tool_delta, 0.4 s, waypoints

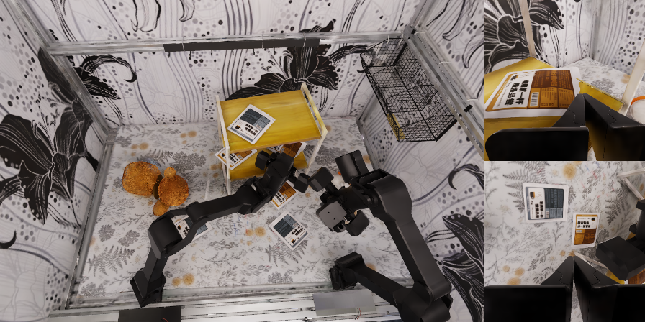R 232 719 300, -26 93 27, -63 -37 68, 0. L 166 778 483, 55 28 79, 82 0 -57, 0. Camera 971, 0 85 53, 100 0 0

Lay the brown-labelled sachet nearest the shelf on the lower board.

R500500500500500500500 L498506494499500500500
